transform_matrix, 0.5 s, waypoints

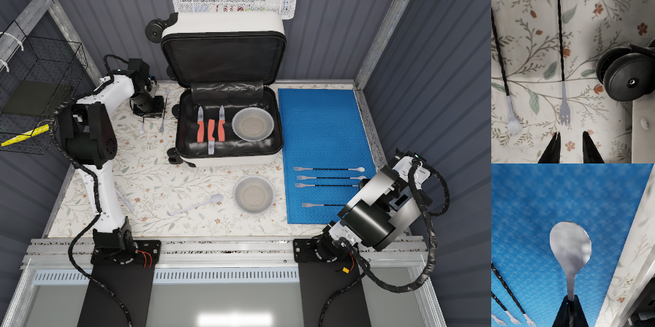R 130 -422 51, 3 17 -99, -100 3 -3, 4. L 487 270 79, 30 -8 -95, -1 -100 8, 21. Camera -179 -47 827, 52 -1 -86, -1 -100 1
right matrix: -0.021 -0.999 0.032 0.130 -0.986 0.026 0.166 -0.422 -0.166 -0.028 -0.986 0.051; gripper: 0.004
left matrix: 0.953 -0.011 0.301 0.487 0.014 -0.997 -0.080 0.270 0.301 0.081 -0.950 0.079; gripper: 0.021

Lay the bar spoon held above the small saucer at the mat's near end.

right matrix: -0.017 -1.000 0.005 0.123 -0.979 0.018 0.202 -0.414 -0.202 -0.001 -0.979 0.030; gripper: 0.000
left matrix: 0.949 0.027 0.314 0.511 0.063 -0.992 -0.105 0.279 0.308 0.120 -0.944 0.062; gripper: 0.022
